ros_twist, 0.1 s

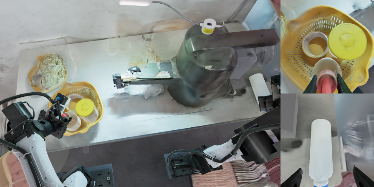R 206 -586 87, 64 -31 -70, -6 -93 36, 86. L 238 256 124, 48 -32 -81, -60 -80 -3, 31. Camera -18 17 874, 38 -7 -92, -16 -99 1

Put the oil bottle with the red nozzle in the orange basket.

right_twist: {linear: {x: 0.000, y: 0.000, z: 0.000}, angular: {x: 0.00, y: 0.00, z: 0.00}}
right_gripper: {position: 0.086}
left_twist: {linear: {x: 0.016, y: 0.004, z: -0.024}, angular: {x: -0.03, y: 0.01, z: 0.00}}
left_gripper: {position: 0.000}
